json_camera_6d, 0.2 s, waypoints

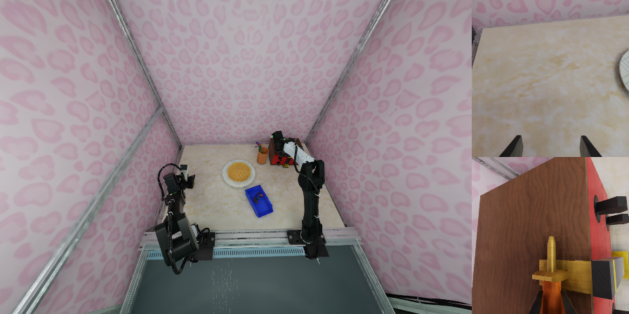R 376 -46 992, 57 8 82, 0 100 -10, 13. L -288 121 862, 14 -36 92, 99 10 -11, 42. Camera 887, -1 -64 -77
{"right": {"position": [0.376, -0.046, 0.992], "rotation": [0.821, -0.053, -0.568, -0.003, 0.995, -0.097], "gripper": 0.013}, "left": {"position": [-0.288, 0.121, 0.862], "rotation": [0.053, -0.929, -0.367, 0.989, 0.100, -0.110], "gripper": 0.042}}

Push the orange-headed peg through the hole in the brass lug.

{"right": {"position": [0.377, -0.048, 0.990], "rotation": [0.821, -0.053, -0.568, -0.002, 0.995, -0.097], "gripper": 0.023}, "left": {"position": [-0.288, 0.121, 0.861], "rotation": [0.056, -0.927, -0.372, 0.989, 0.102, -0.105], "gripper": 0.043}}
